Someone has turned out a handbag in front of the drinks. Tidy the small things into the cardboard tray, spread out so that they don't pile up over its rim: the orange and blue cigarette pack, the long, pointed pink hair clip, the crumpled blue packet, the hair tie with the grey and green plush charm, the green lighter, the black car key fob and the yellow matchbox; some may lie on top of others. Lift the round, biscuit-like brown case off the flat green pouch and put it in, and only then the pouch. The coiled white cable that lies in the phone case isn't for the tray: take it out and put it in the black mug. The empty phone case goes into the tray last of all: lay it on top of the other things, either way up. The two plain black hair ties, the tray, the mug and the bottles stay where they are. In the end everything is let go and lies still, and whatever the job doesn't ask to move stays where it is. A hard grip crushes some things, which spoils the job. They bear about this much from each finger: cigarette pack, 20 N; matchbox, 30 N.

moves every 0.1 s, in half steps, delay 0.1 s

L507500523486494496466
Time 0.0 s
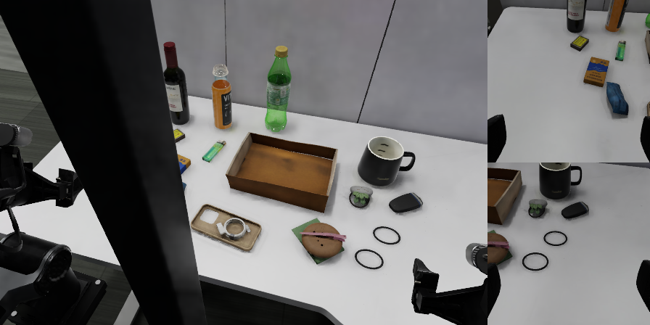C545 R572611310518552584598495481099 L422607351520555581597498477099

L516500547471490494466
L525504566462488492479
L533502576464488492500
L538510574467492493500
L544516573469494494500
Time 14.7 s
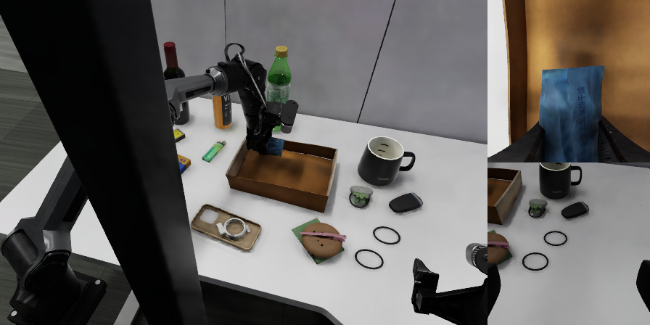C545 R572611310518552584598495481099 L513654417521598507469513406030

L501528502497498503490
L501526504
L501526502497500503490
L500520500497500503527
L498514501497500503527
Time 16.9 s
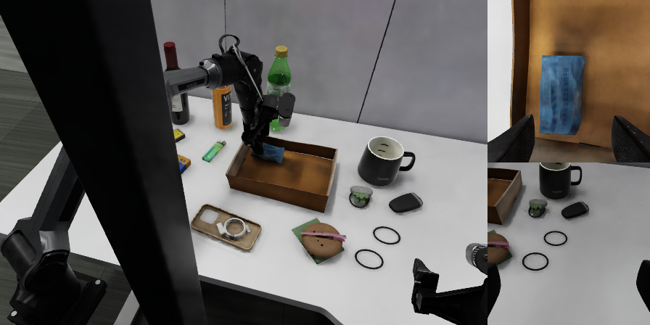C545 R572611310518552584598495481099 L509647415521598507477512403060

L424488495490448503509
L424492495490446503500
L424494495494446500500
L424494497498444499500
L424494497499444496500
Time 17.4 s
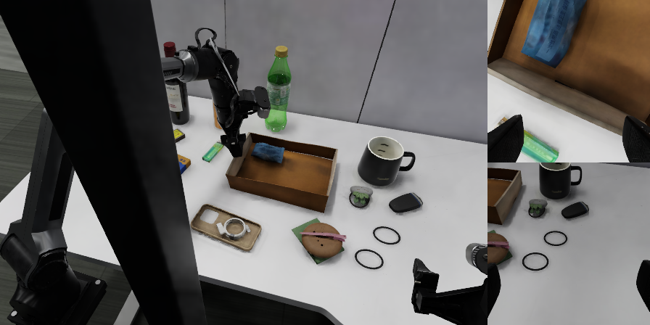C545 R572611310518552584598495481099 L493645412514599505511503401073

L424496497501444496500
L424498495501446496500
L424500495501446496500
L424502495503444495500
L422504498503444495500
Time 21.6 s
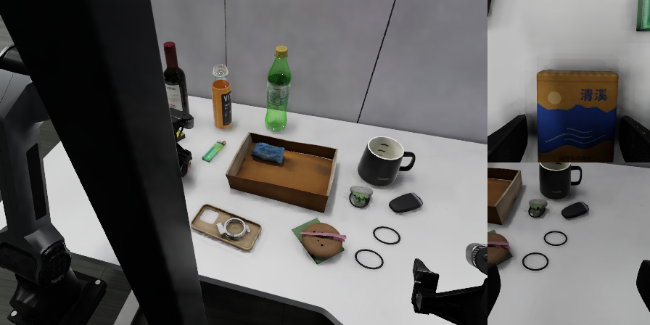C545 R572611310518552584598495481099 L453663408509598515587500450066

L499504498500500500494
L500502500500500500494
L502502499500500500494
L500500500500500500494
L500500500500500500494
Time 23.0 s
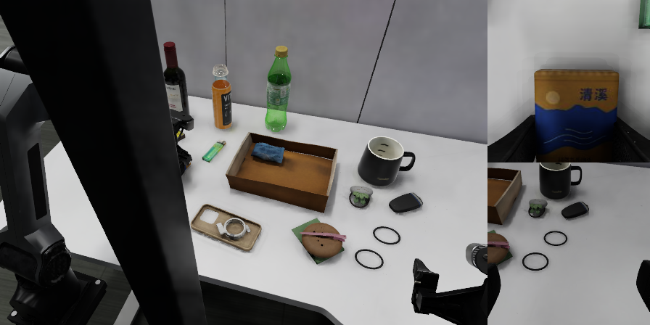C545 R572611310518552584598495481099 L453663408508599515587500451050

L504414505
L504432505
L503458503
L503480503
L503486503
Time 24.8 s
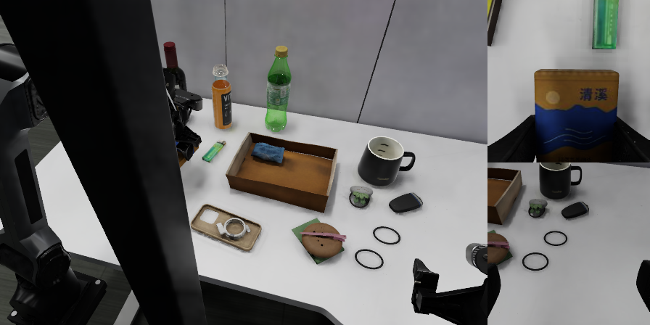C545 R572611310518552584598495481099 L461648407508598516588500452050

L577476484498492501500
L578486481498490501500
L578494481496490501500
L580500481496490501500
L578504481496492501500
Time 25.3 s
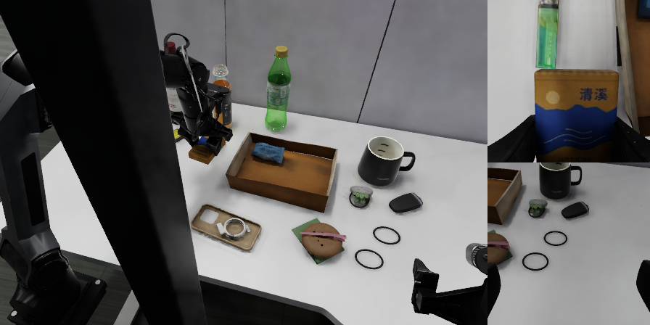C545 R572611310518552584598495481099 L478642404508598517590500457050

L580506483498492501500
L580508483498492501500
L580508483498490501500
L580508483498490501500
L578510483499490502500
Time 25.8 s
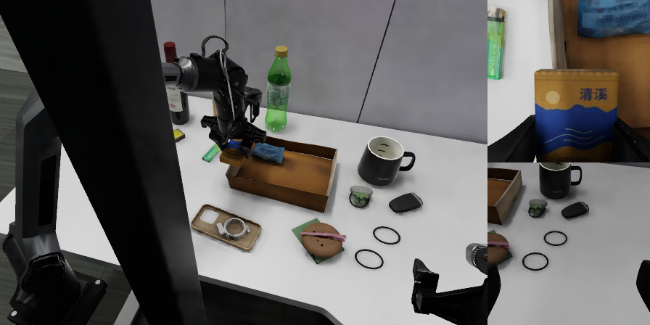C545 R572611310518552584598495482099 L496642400508598517592499461050

L578512483499492502500
L578520483500492500500
L577526484501492498500
L561546487498492501500
L543556492497494503500
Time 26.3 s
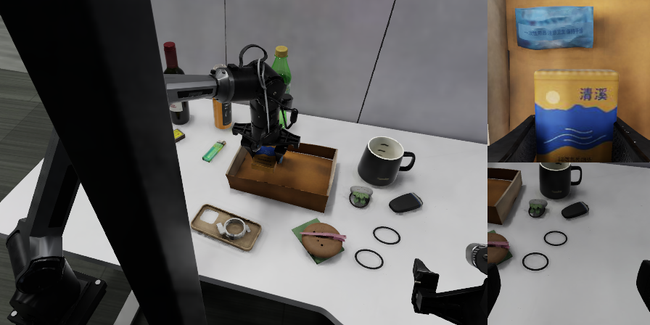C545 R572611310518552584598495482099 L513644397509598519594498466050

L526554495495496506500
L510550499497498505500
L502544499
L500540500
L500540500
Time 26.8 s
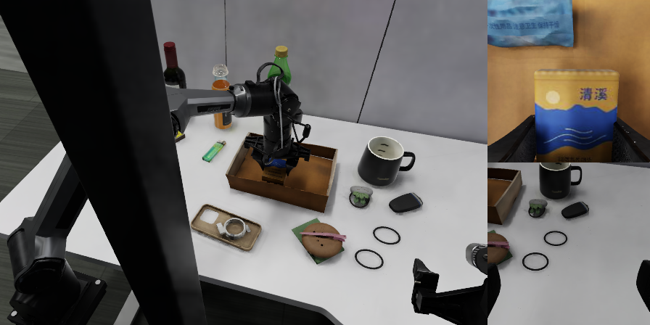C545 R572611310518552584598495482099 L518652396507598517595499469050

L500538500
L498538501
L498536499
L498534499
L498534499
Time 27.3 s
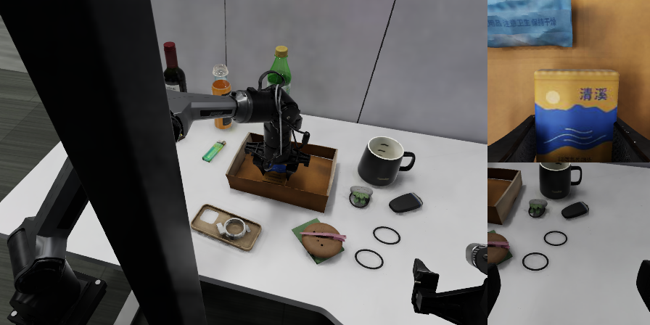C545 R572611310518552584598495482099 L518656396507598518595499469050

L498530499
L496524499499502502520
L496520499499502502520
L496518499499502502512
L496518499
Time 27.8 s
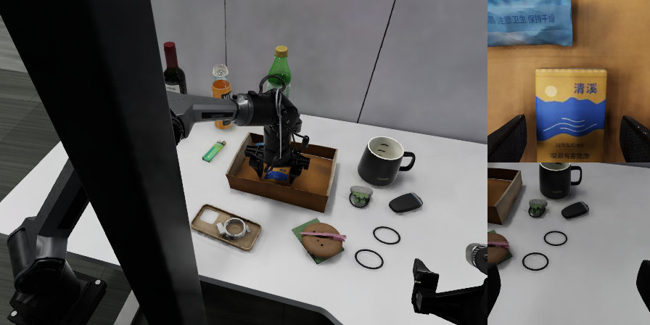C545 R572611310518552584598495482099 L518658396507598518595499469069

L496516499
L496514499
L498510501
L498506501
hold
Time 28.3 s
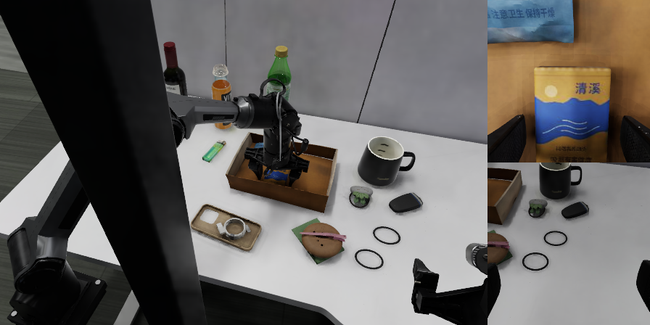C545 R572611310518552584598495482099 L518660396506598517595500469069

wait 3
L498458501
L498418501
L480402510503502497500
L466400518505506494500
L448430528506510492495
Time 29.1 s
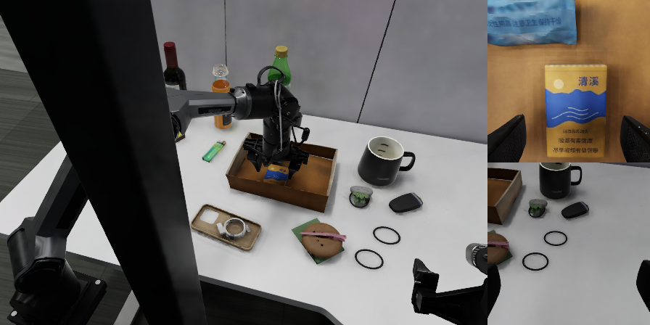C545 R572611310518552584598495482099 L516651397506598518594500467069

L430462533506512492495
L425484536506514492494
L430490537507514490495
L434490538509514489500
L434490538511514488500
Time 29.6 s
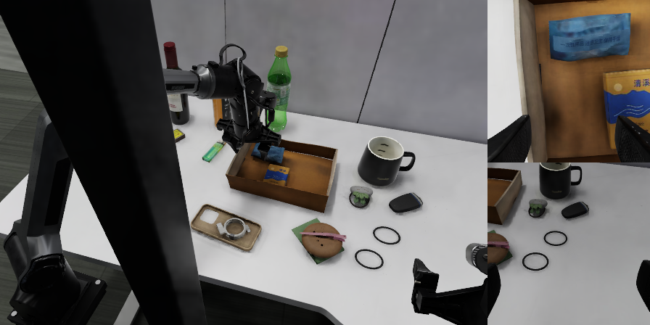C545 R572611310518552584598495482099 L501645404511597522591499458061

L434490538511516488500
L434490538511516486500
L434490538511516486500
L435490540511514488500
L435490540513514488500
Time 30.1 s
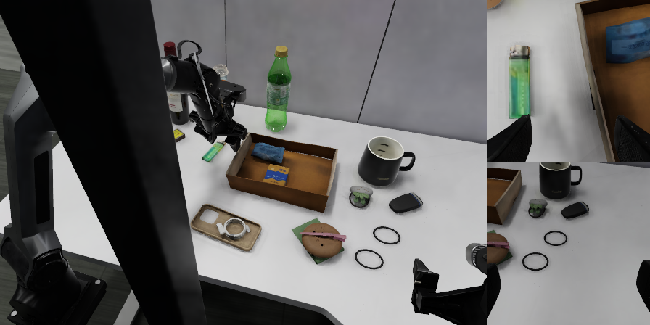C545 R572611310518552584598495482099 L486645412520595526585496448061

L435492540514514490500
L435494540514514490500
L435496540514514490500
L433498540514514490500
L433500540514514490500
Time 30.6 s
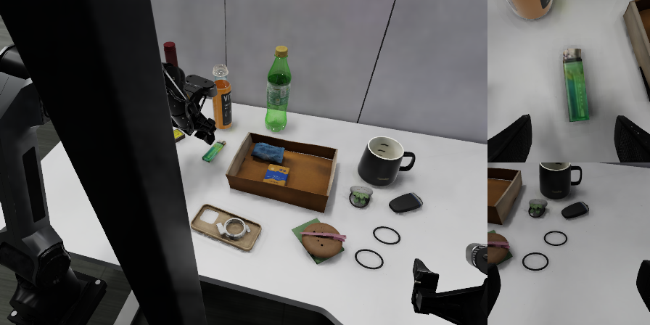C545 R572611310518552584598495482099 L471646420527591530579496439061

L435504540514514490500
L435506540514514490500
L438512537514512490500
L443518533512510492500
L457518525508508493500
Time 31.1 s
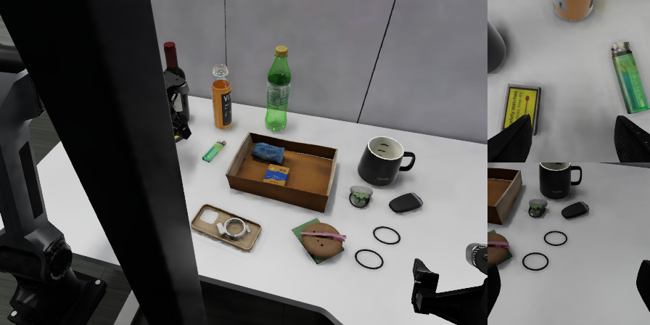C545 R572611310518552584598495482099 L456648428536586535573498431061

L469516522507506494500
L474512518505506494500
L477510515503504495500
L482508511503504495500
L488504510502502493500
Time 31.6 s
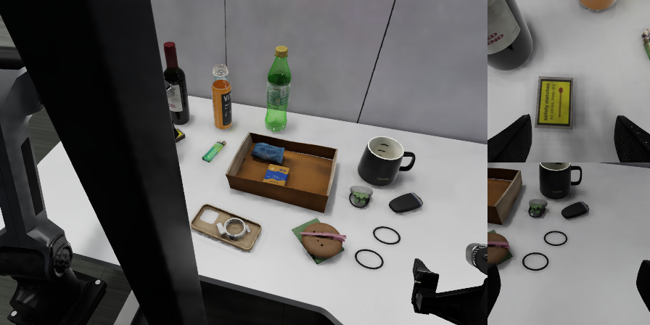C545 R572611310518552584598495482099 L448651432539584538569501428061

L493502510502502493500
L495502510500502494500
L494502508500502494500
L495502510500502494500
L498496509502502493500
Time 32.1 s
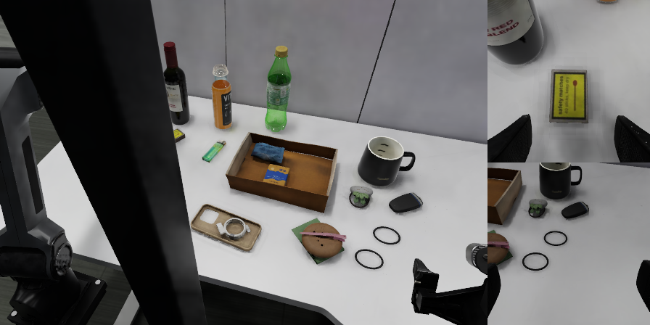C545 R572611310518552584598495482099 L444653433540583538568501427061

L504494507
L508492506
L509492504
L509494504
L507494502
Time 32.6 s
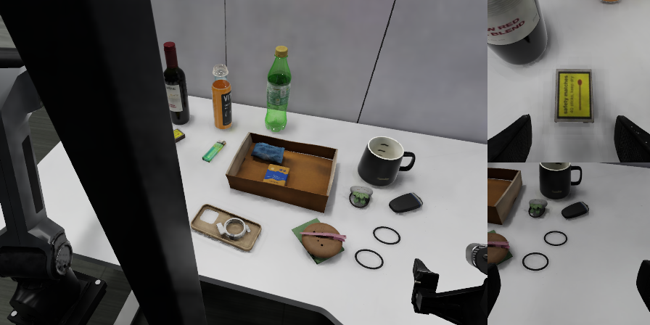C545 R572611310518552584598495482099 L444653434541582539567501426061

L505496503
hold
hold
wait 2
L507518508
L516536518
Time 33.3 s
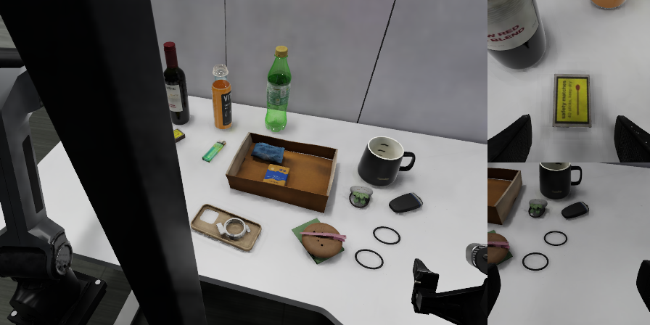C545 R572611310518552584598495482099 L445653435543582539567500426061

L521544523
L523544522
L519532522
L516524518
L510514514
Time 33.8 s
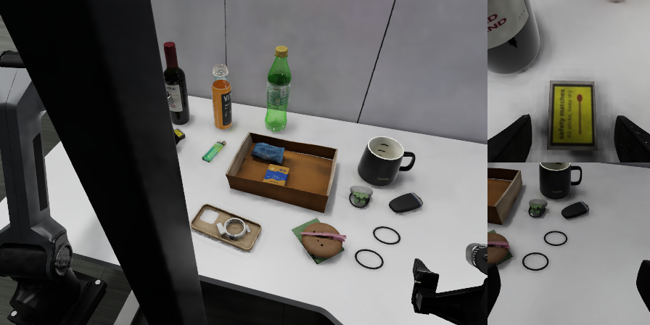C545 R572611310518552584598495482099 L448661438544582537567498426061

L507508508
L504502505503498503495
L504500505503498503495
L503500503503498503491
L503500503501500502491
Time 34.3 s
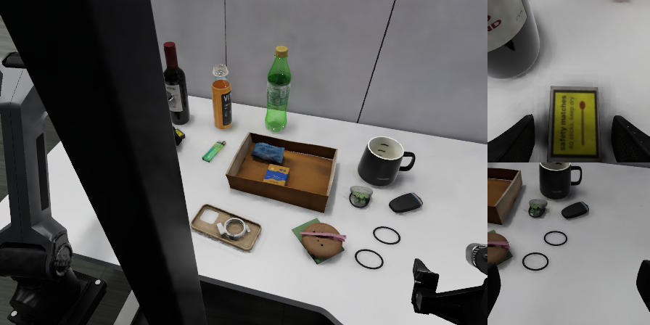C545 R572611310518552584598495482099 L449662439543582538567499426055

L501500502501500502491
L500500500501500502491
L500502500501500502491
L499502498501500502491
L499502498500500500493
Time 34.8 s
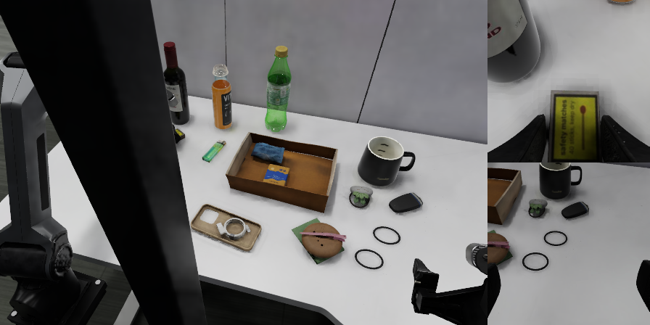C545 R572611310518552584598495482099 L449662439542582539568500426038

hold
hold
hold
L497486497498500501506
L496470495
L497444497
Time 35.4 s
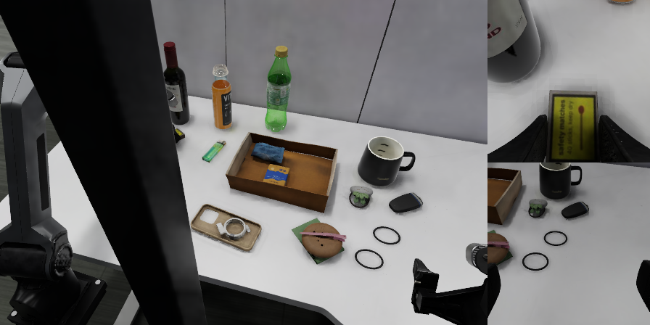C545 R572611310518552584598495482099 L449662439542582539568500427036

L499422498
L500436500
L501458502
L500480500
L502488499
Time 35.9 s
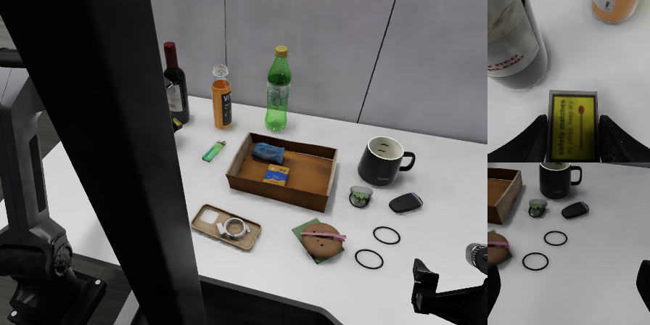C545 R572611310518552584598495482099 L449653439541583539568501427036

L501488502
L501488502
L501490502
L501492502
L501496502
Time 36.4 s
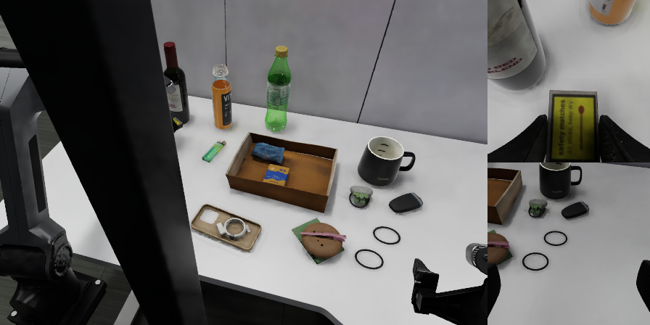C545 R572611310518552584598495482099 L449652439542582538567500426036

hold
hold
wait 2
L521488486499510504500
L542474471498522509500
L559468458498530513500
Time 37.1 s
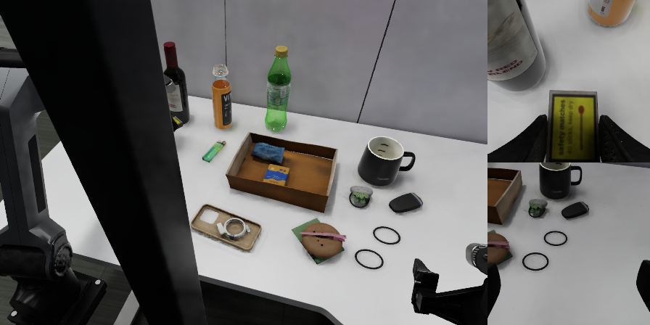C545 R572611310518552584598495482099 L450651438542583537566501425036

L569466451498536513500
L572474448496538514500
L572478448496538514500
L572484448496538514500
L572488448497538511500
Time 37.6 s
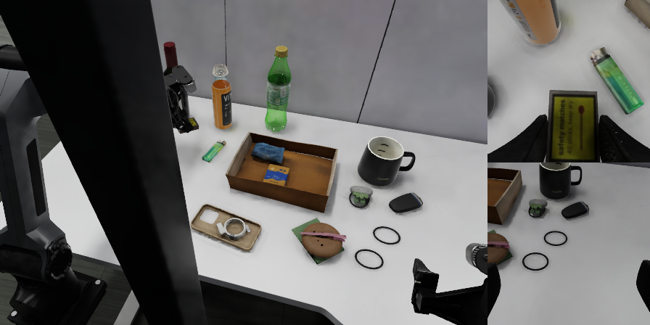C545 R572611310518552584598495482099 L463644429542587525545504411036

L572492446497540511500
L574494445496540509500
L574498445496542509500
L574502445496542507500
L574506445496544507500
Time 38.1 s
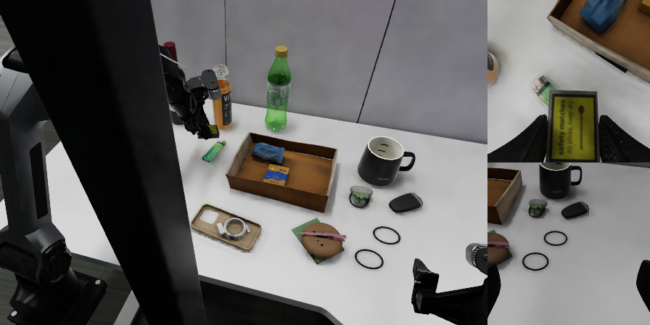C545 R572611310518552584598495482099 L478641419541590513520504402036

L574512445496544507500
L573514443495544506500
L573514443495544504500
L571520444495544504500
L571524444494544502500
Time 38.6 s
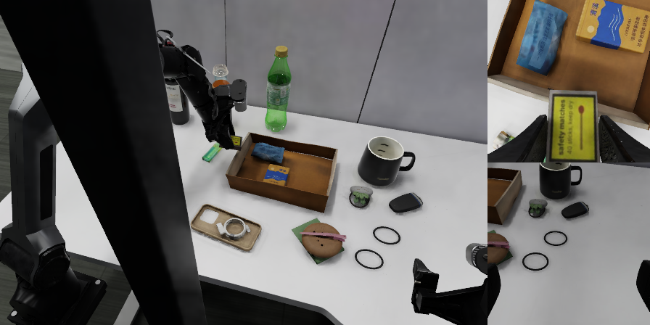C545 R572611310518552584598495482099 L493641409540591499492503400036

L561542451496538501500
L549552461496532501500
L535548471496522499500
L524546483498512499500
L516542491497506497500
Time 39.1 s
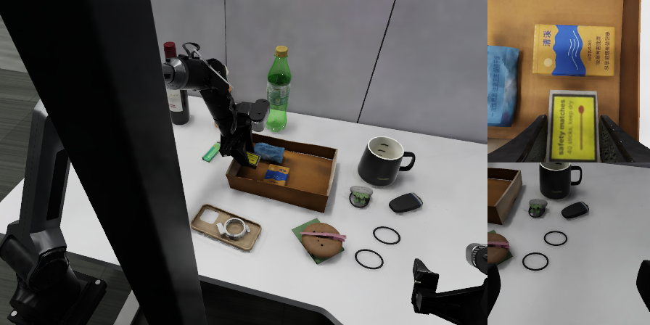C545 R572611310518552584598495482099 L502648402537592488470500405036

L511540495
L508540493
L506538492
L504536493
L504534493
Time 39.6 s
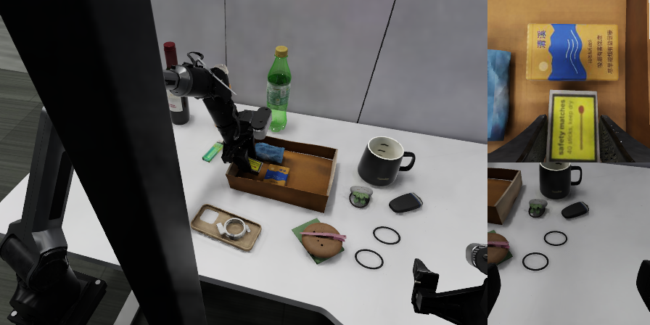C545 R572611310518552584598495482099 L503653402538592488468500405036

L504534493
L502534491
L502530491
L502522491498500501514
L502518493498500501512
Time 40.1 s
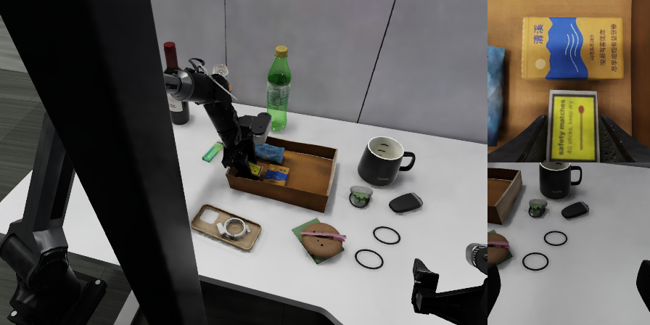C545 R572611310518552584598495482099 L504656402538592487468500405039

L502516493498500501507
L502516491
L502516491
L502514491
L502510493
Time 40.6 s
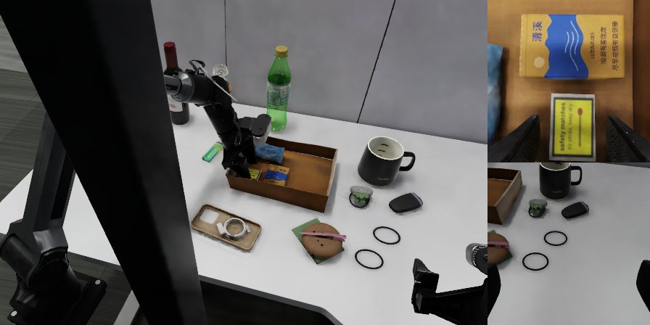C545 R572611310518552584598495482099 L503658401538592487469500405048

L503504495
hold
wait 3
L497464503500496500500
L493428504499490502500
L484424515496476507500
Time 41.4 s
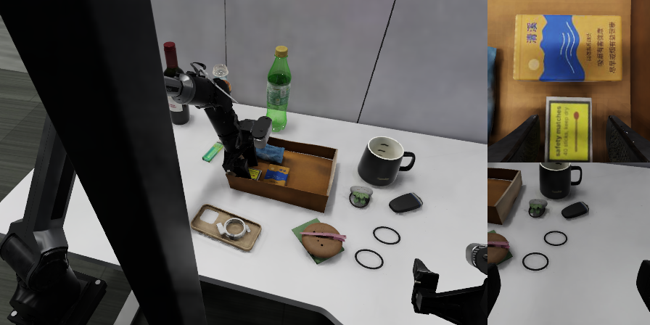C545 R572611310518552584598496482099 L504657400538592487469499405048

L474432524495464512500
L465456531494456514500
L460470533494454516500
L458478535494452516500
L459480537496450516500
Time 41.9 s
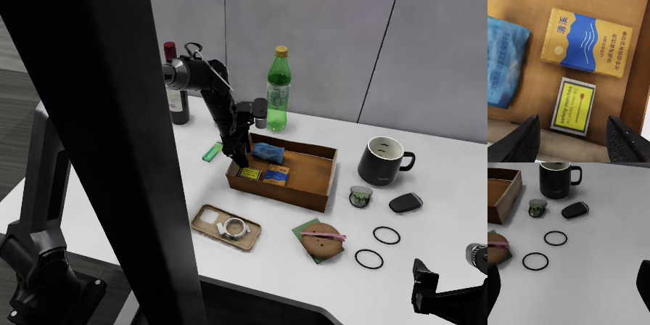C545 R572611310518552584598495482099 L500649403533594491493493401048

L459482537498450513500
L459482537500450513500
L459484539500450513500
L459488539501448512500
L459490539501448510500
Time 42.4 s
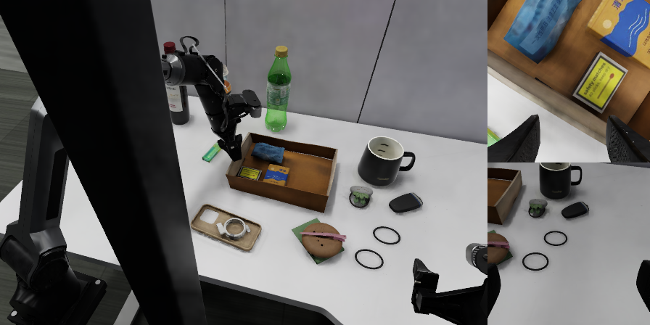C545 R572611310518552584598496482099 L493648408526597498526490404048

L457492540503448510500
L457492540503448510500
L457494540505448509500
L458498541506448507500
L460502541506448507500
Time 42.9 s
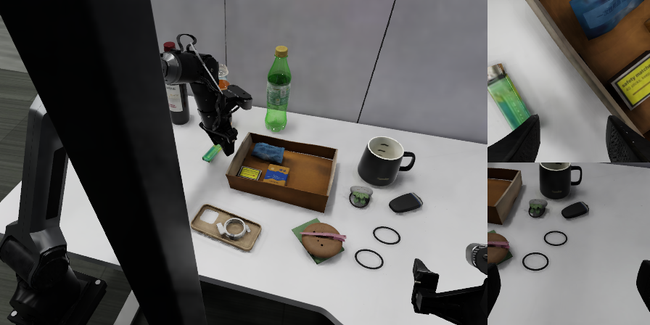C545 R572611310518552584598496482099 L486649413519598504557492418048

L470500532506464505500
L470502527506468505500
L472504525506470505500
L472506525506470505500
L474504524506474505500
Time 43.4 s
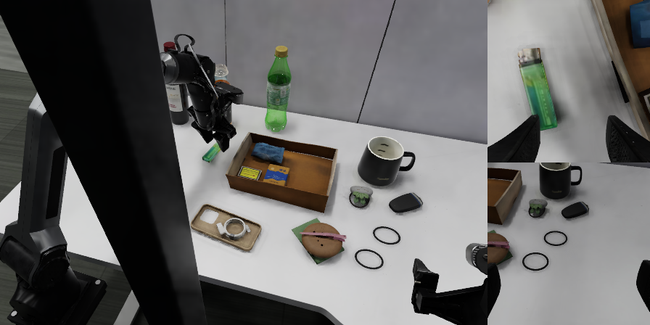C545 R572611310518552584598496482099 L482650417515598510575495434048

L475506522506478505500
L477508521505478503500
L477508521505478503500
L477508521503480503500
L480504518503486503500
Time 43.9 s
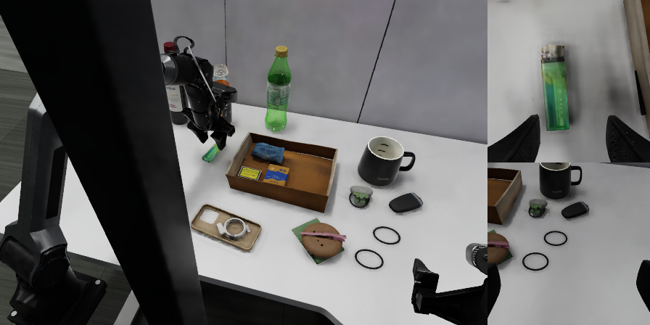C545 R572611310518552584598496482099 L479652419512598513584497446048

L484502515503492503500
L487498514505494503500
L489496512505496503500
L491496511
L491496511
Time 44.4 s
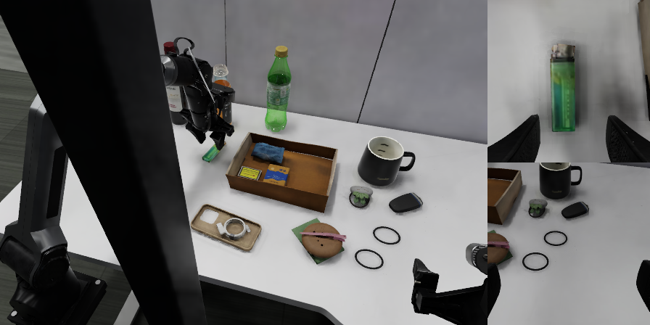C545 R572611310518552584598496482099 L478652420510599514586498449048

L492498509
L493498506
L497498505
hold
hold
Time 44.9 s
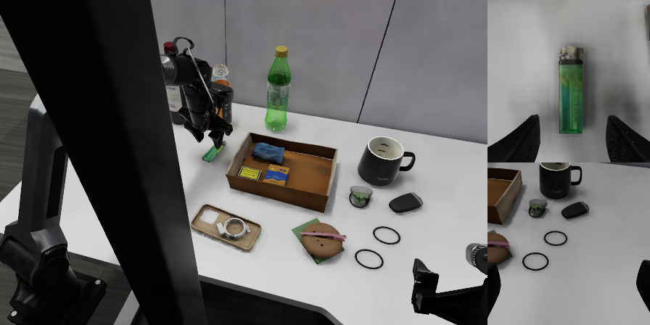C545 R572611310518552584598496482099 L477652421509598515587500450048

hold
L501520502
L499544504498498501500
L500558506
L499564504
L499552504
L501540504
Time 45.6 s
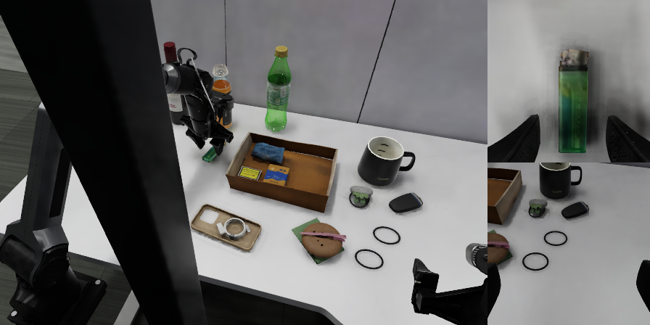C545 R572611310518552584598496482099 L477660422509598515587500451048

L501528502
L498520501
L498514499499500502464
L498510499499500502464
L499508498498500501478
